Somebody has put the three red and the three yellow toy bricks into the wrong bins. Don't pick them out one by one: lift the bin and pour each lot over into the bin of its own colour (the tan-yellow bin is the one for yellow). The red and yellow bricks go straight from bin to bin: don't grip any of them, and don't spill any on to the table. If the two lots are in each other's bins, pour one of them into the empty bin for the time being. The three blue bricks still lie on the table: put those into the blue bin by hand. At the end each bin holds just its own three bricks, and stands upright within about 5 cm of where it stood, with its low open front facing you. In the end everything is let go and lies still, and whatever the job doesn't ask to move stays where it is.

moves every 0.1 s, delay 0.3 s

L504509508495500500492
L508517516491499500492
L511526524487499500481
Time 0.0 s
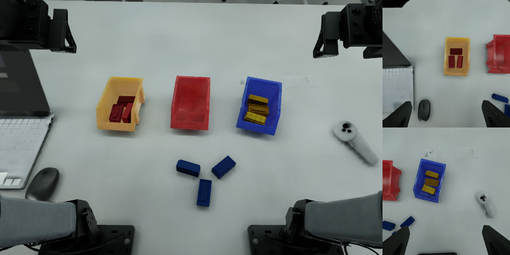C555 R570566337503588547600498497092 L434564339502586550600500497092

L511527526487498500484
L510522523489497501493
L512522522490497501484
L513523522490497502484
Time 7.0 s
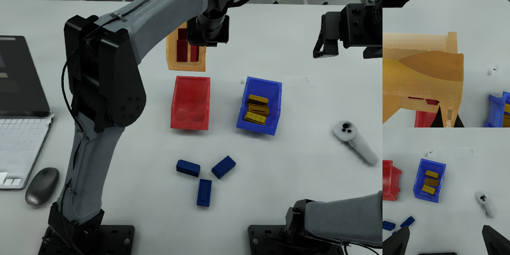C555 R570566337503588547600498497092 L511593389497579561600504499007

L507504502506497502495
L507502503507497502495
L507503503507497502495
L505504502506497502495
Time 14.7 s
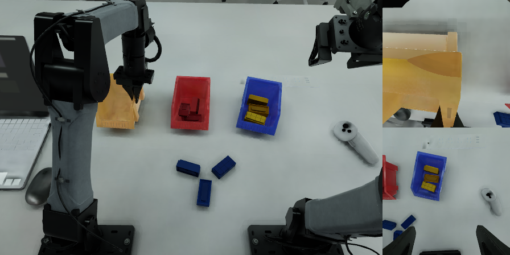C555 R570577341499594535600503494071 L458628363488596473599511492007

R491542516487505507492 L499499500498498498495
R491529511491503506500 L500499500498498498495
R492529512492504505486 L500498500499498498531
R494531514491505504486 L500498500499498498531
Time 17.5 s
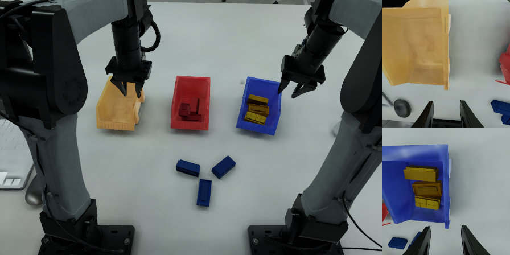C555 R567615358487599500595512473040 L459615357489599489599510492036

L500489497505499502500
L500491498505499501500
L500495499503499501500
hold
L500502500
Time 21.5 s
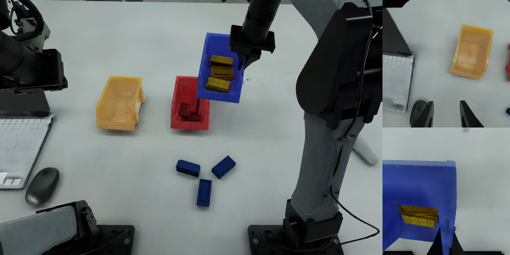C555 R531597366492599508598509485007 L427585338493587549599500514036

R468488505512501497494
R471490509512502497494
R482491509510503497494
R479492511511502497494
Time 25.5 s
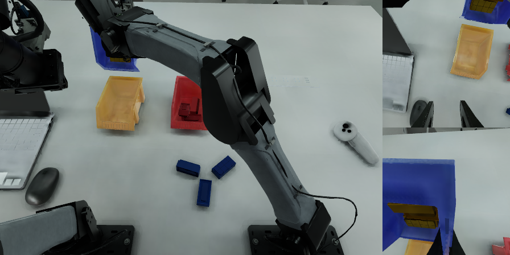C555 R457596390493558581600506504007 L427586338493587549599500514036

R501494500
R501494500
R501495500
R501495500
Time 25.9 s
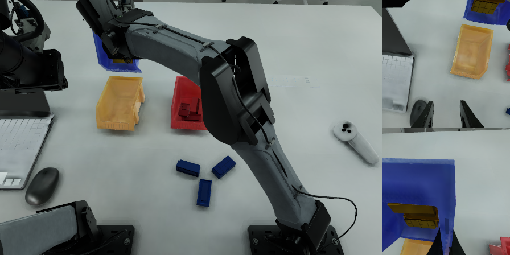C555 R458597390495558582600504503007 L427586338493587549599500514036

R501494500
R500493500
R500493500
R501493500
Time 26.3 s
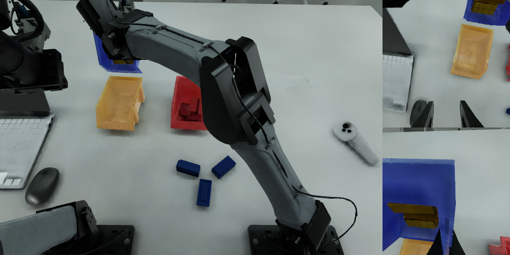C555 R458598390495558581600504503007 L427586338493587549599500514036

R501493500
R501493500
R501494500
R500495500
R500497500
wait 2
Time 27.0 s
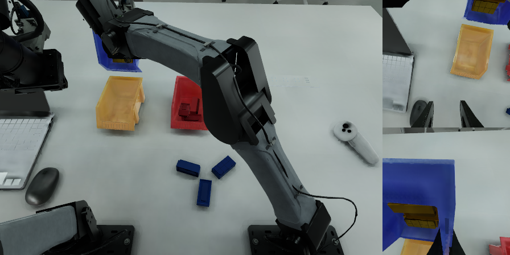C555 R458596390495557582600505503007 L427586338493587549599500514036

hold
R501492497504500501494
R502483495509501502494
R504487491514501500494
R504495487517502497494
R502508482517502493494
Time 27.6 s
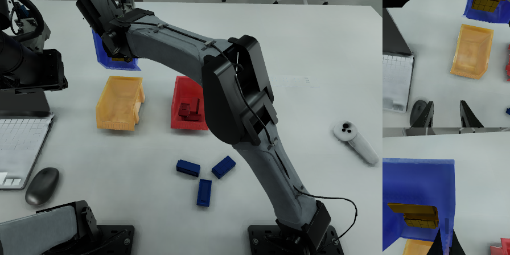C555 R458594390493554584600508504007 L427586338493587549599500514036

R501519480516502490494
R502522482515503489494
R504520483514503489494
R504523485513503488494
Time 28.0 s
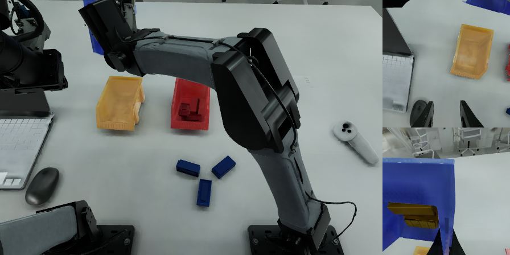C555 R458589387491531595599513505007 L427586338493587549599500514036

R502530486511503487494
R500532485511503487494
R498536485511502486494
R496547484511502484494
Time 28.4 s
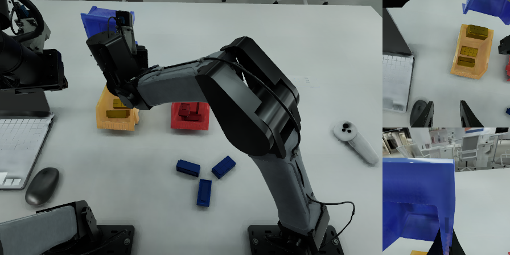C555 R459591383494511599599511505007 L427586338493587549599500514036

R495557484511503481494
R490557483512502480494
R487553483512501479494
R488549485505501479494
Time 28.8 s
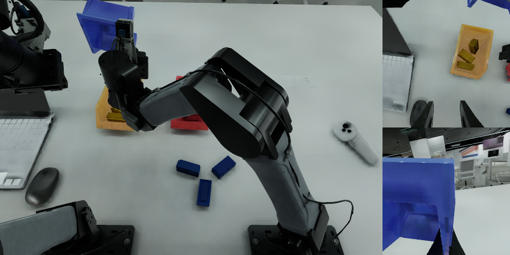C555 R460587378498486599599515504007 L427586338493587549599500514036

R489546487498500480494
R490537490496499485494
R492533490496499489494
R492530490497499492494
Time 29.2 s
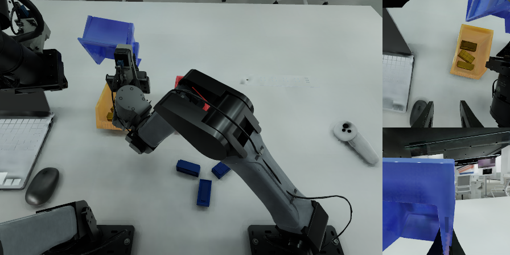C555 R460594373500475597600504501007 L427586338493587549599500514036

R492530488497498493494
R492529487497498493494
R492529488497498492494
R492527492497498493494
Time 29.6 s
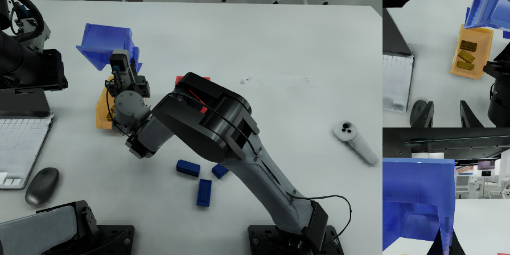C555 R459595371500475597600502500007 L427586338493587549599500514036

R493526494497498494494
R493525496497498494494
R493525496497498494494
R493525496498498494494
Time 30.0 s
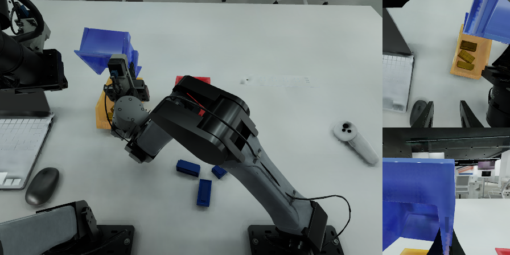C555 R459596369500476597600500500007 L427586338493587549599500514036

R492525496498498494494
R493524497498498494494
R494521498498498495494
R497512499499498497494
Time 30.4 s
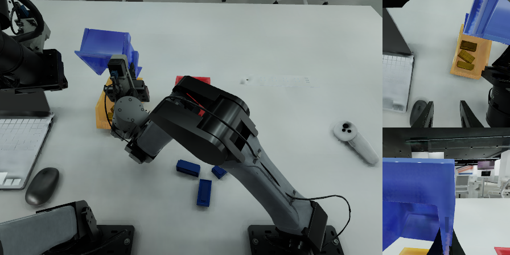C555 R459597369500476597600500500007 L427586338493587549599500514036

R498504500
R498500500
hold
hold
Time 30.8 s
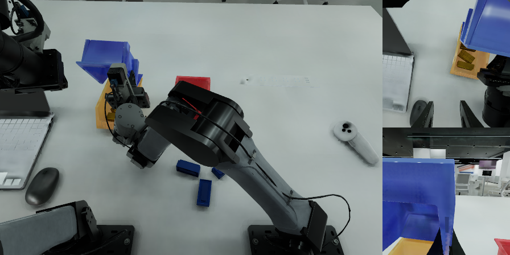C555 R458602368498478598600495501007 L427586338493587549599500514036

hold
hold
hold
hold
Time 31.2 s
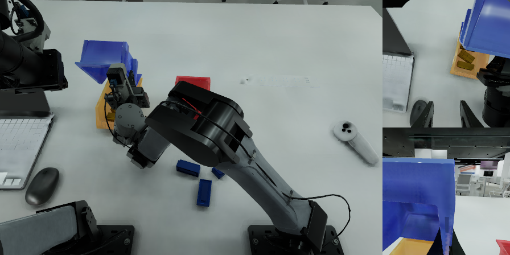C555 R457602368496477597600495502007 L427586338493587549599500514036

R501494503497500501494
R501487505495500501494
R517480507492502504494
R534471510490505506494
R537473509491506507494
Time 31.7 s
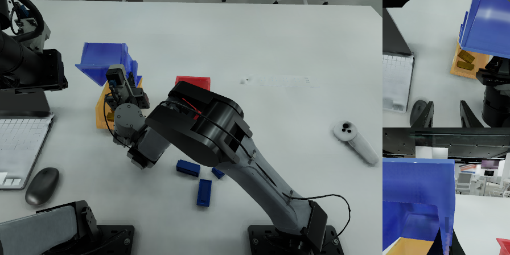C555 R456605368495482598600492504007 L427586338493587549599500514036

R543474508488506509494
R545474504484504511494
R550473501481504512494
R553475501481506514494
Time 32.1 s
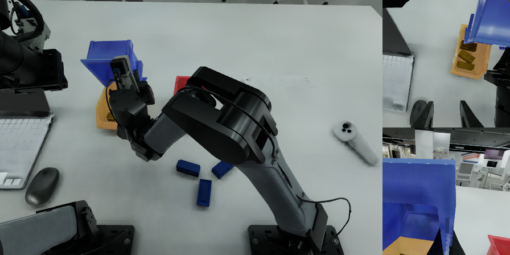C555 R463602370495497600599490505007 L427586338493587549599500514036

R537474502490506516494
R534468503491506518494
R536467503488505516494
R543463503485506516494
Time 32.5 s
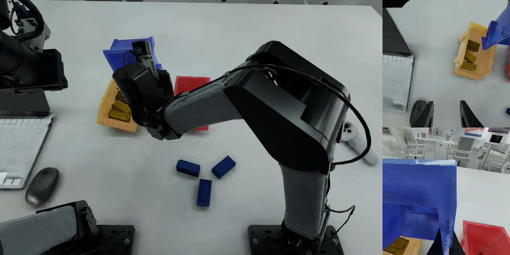C555 R477599369499522597600491503007 L427586338493587549599500514036

R541463505485506517494
R526463505493505516494
R526465505493505515494
R532468503489504513494
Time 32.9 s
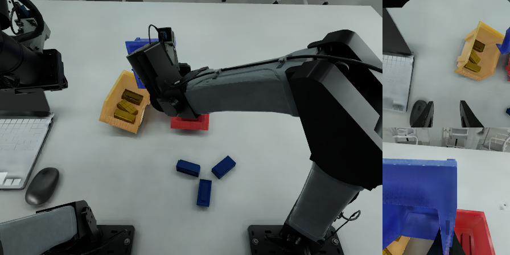C555 R491599368503546589600494499007 L427586338493587549599500514036

R526464505495504513494
R529464505494505513494
R532467503490504511494
R524465504495503511494
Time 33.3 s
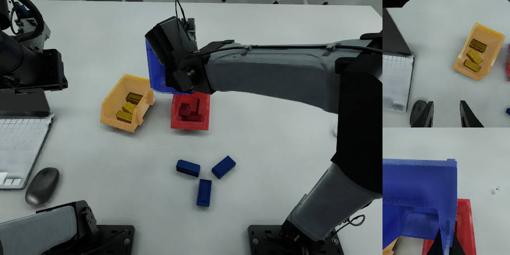C555 R501599367504561579600500495007 L427586338493587549599500514036

R527464506495503510494
R532468503491501508494
R538473503487502508494
R539476506486502508494
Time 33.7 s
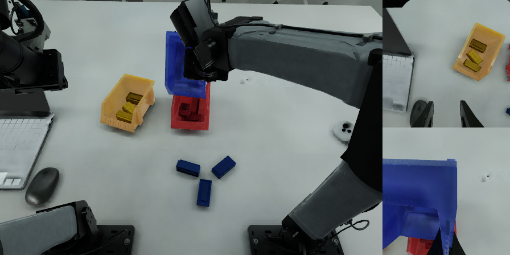C555 R510599366503575566600503492007 L427586338493587549599500514036

R536478505485501509494
R536483505484500509494
R523486506491499507494
R523488506492499507494
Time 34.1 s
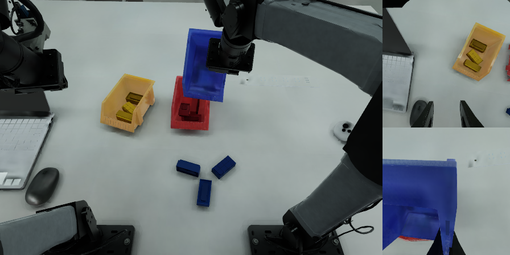C555 R525597364502589546599506485007 L427586338493587549599500514036

R528491503489499507494
R524491505492499506494
R526498506493499505494
R528503503491499505494
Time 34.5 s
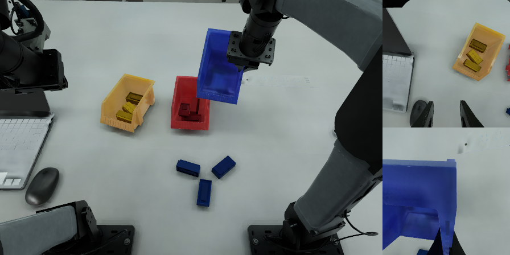C555 R535597362496596527598510480007 L427586338493587549599500514036

R526504502492498505494
R527511503492499504494
R524516500492498504494
R524521498491499504494
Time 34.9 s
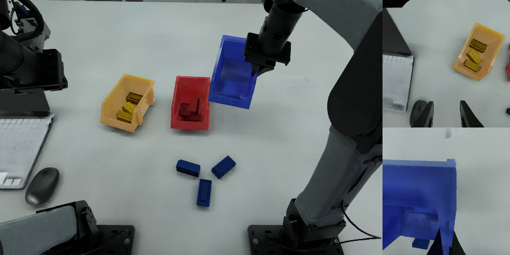C555 R544602362492599513596511476007 L427586338493587549599500514036

R520516498493499503494
R520520497493499503494
R521525496492499504494
R525533495490499504494
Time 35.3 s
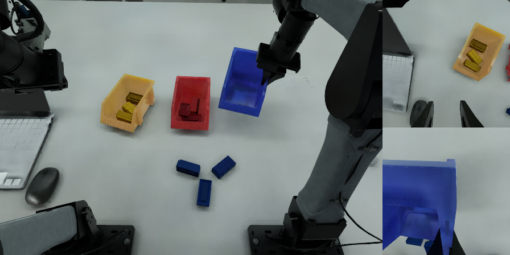C555 R551610361487599501596512473007 L427586338493587549599500514036

R519524496492499503494
R518524498493499503494
R520524500494499503494
R521523502494499503494
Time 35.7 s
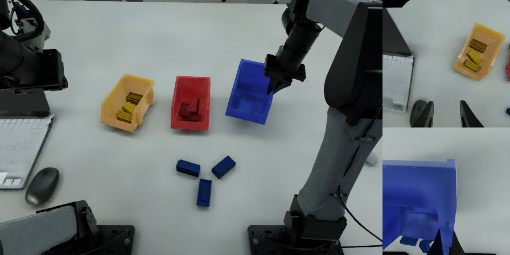C555 R558620360484598491595513471007 L427586338493587549599500514036

R521519504496499502494
R516510507499499502494
R513504509501499501494
R510502507
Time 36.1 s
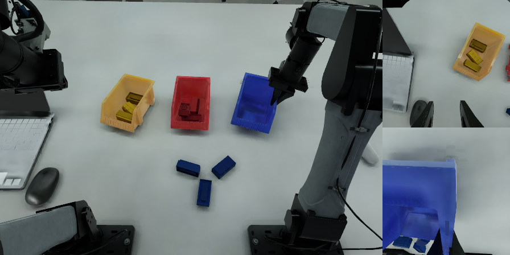C555 R562630358480596481594513469007 L427586338493587549599500514036

R509501505
R509501505501499499529
R509501505501499499530
R509501505501499499519
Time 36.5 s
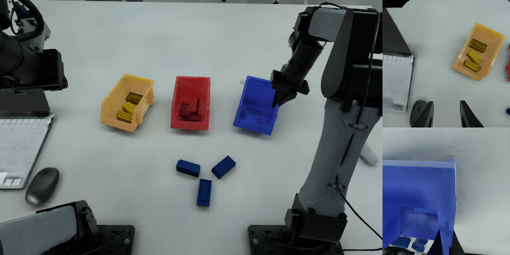C555 R563630359478596481594515469007 L427586338493587549599500514036

R509497505
R507496505
R505497503
R503488509506501497500
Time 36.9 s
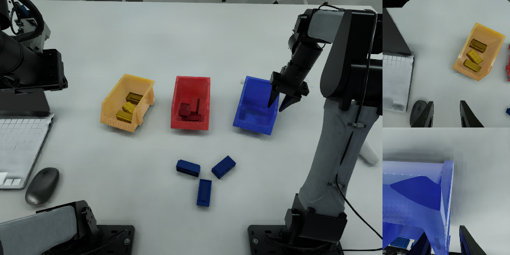C555 R564631359478595480594515469035 L427586338493587549599500514036

R503478515511502494500
R505471502511503493500
R507464487511504492500
R497452474513502492500
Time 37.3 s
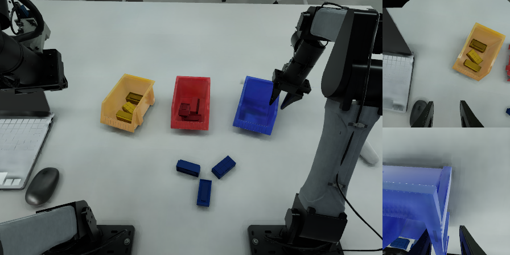C555 R565631361479596483594516470035 L427586338493587549599500514036

R487448468515501493500
R475463471511500494500
R462480475506500495500
R456495477501500496500
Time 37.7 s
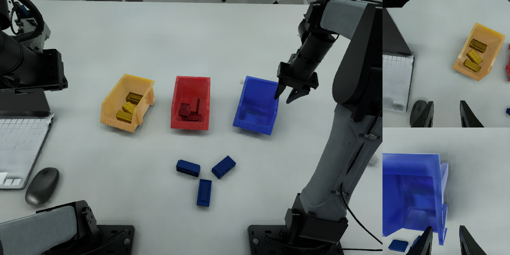C555 R566618357486599497595513470035 L427586338493587549599500514036

R470502481499502497500
R473501482500503496508
R470500481501503496508
R462501477500502496500
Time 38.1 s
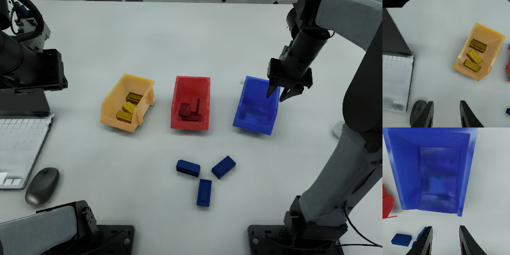C555 R554614351489599501596511475035 L427586338493587549599500514036

R471500481501502497500
R473501479501503497505
R472502475502503496505
R466503471501502496500
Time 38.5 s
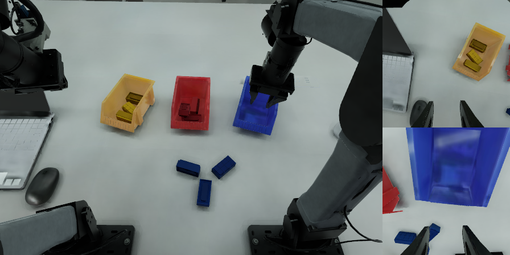C555 R543615347492600500597508477043 L427586338493587549599500514036

R475501476502503496500
R478502475502504496500
R478503471503504496500
R473504466503503496500
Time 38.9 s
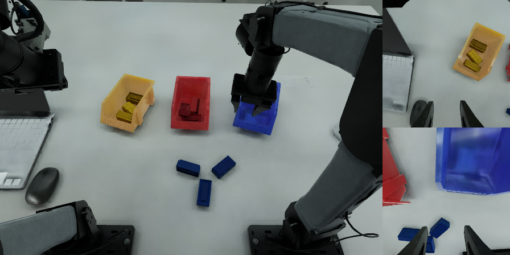C555 R533617341495600500598505479047 L427586338493587549599500514036

R481502473503503497500
R483504472503504497508
R483505469504504497508
R479506462504502497500
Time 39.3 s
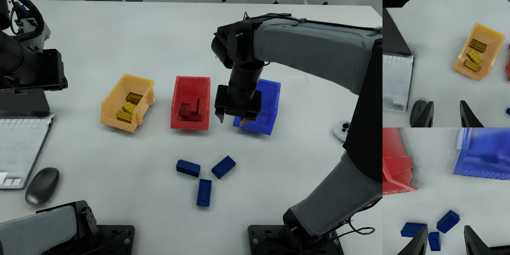C555 R523618333498600501598502480047 L427586338493587549599500514036

R486504470504503498500
R490505470505504498500
R490507466505504497500
R488508459505503497500
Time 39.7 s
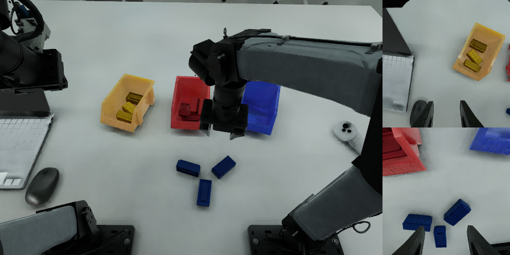C555 R516620324500600503598500482055 L427586338493587549599500514036

R493506470505504498500
R497506470506504499500
R497508467507502499500
R497509463506501499500
